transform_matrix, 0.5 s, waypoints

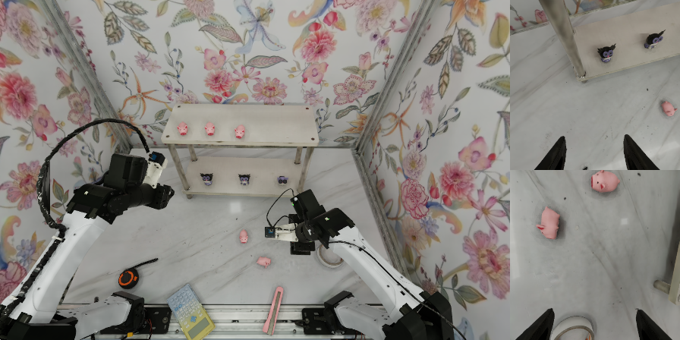R 217 -178 133, 30 23 -93, 95 0 30, 75. L 301 222 265, 63 -17 -76, -30 -95 -3, 55. Camera -125 -57 876, 64 0 -77, 0 -100 0
right matrix: -0.067 0.953 0.296 0.217 0.974 -0.002 0.227 -0.178 0.217 0.304 -0.928 0.133; gripper: 0.075
left matrix: 0.717 -0.298 0.630 0.301 -0.245 -0.954 -0.172 0.222 0.652 -0.031 -0.758 0.265; gripper: 0.055

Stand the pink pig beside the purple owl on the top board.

right matrix: -0.305 0.917 0.257 0.207 0.947 0.263 0.185 -0.161 0.102 0.300 -0.949 0.120; gripper: 0.076
left matrix: 0.745 -0.408 0.527 0.265 -0.333 -0.913 -0.235 0.252 0.577 0.000 -0.816 0.201
